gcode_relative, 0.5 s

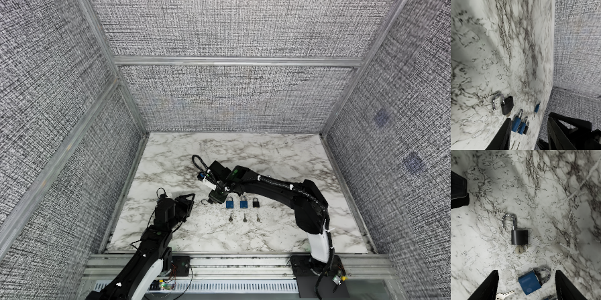R 274 102 102, 23 32 -92, 89 -44 7, 58. L 249 212 89, 79 -42 -45, 40 -21 89, 38. Camera -119 68 887, 64 -1 -77, 0 -100 1

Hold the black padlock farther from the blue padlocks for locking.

T1 G91 G1 X3.1 Y3.4 Z-26.6 A0.3 B0.1 C-0.3 S57.9
T2 G91 G1 X0.7 Y0.0 Z2.2 A0.1 B-0.5 C-0.1 S38.4
